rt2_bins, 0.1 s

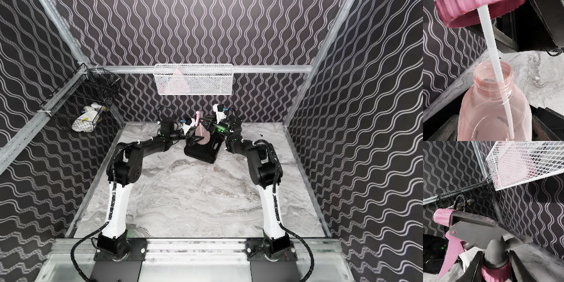R 545 -12 239, 41 89 19, 88 -34 -33, 30. L 540 4 135, 29 -94 -17, -96 -29 -3, 78. Camera -56 -62 799, 63 0 -78, 0 -100 0

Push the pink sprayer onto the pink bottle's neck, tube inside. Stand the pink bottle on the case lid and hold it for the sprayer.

0 126 129 127 126 124 132 223 128 128 128 128 128 128 105
